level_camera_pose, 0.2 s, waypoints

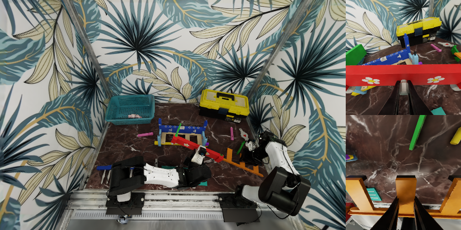R 430 792 300, -20 98 6, 93 21 -31, 30. L 145 726 328, 25 27 93, 93 21 -31, 17. Camera 893, 2 78 63, 100 -2 0
R608698325480598506593521469030 L536682332525527593593521469017

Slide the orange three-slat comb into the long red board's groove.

R607698325480598506593521469000 L536682332525527593592522468000
